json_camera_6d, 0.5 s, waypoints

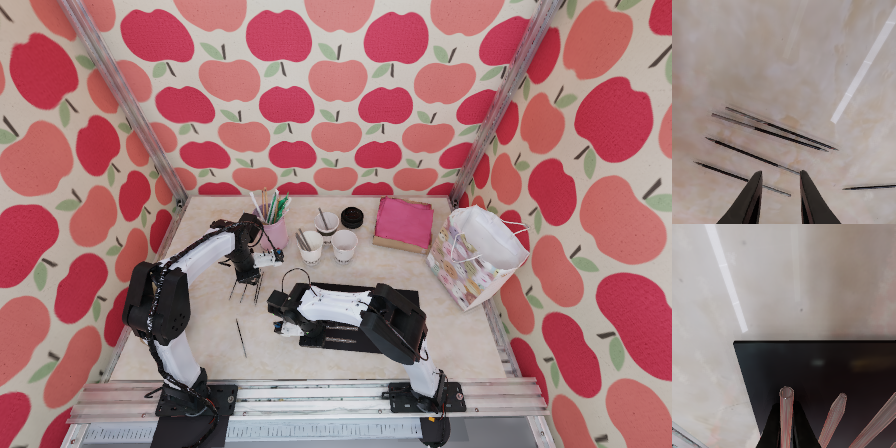R -48 337 847, 17 63 76, 9 -78 62, 7. L -266 176 913, 4 63 78, 37 71 -60, 26. Camera 890, 1 -63 -78
{"right": {"position": [-0.048, 0.337, 0.847], "rotation": [-0.980, 0.039, 0.193, 0.092, -0.776, 0.624], "gripper": 0.007}, "left": {"position": [-0.266, 0.176, 0.913], "rotation": [0.928, -0.311, 0.205, 0.370, 0.713, -0.596], "gripper": 0.026}}

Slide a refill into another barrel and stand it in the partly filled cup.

{"right": {"position": [-0.048, 0.337, 0.847], "rotation": [-0.980, 0.041, 0.193, 0.091, -0.776, 0.624], "gripper": 0.000}, "left": {"position": [-0.305, 0.194, 0.925], "rotation": [0.181, -0.817, 0.548, 0.983, 0.154, -0.095], "gripper": 0.021}}
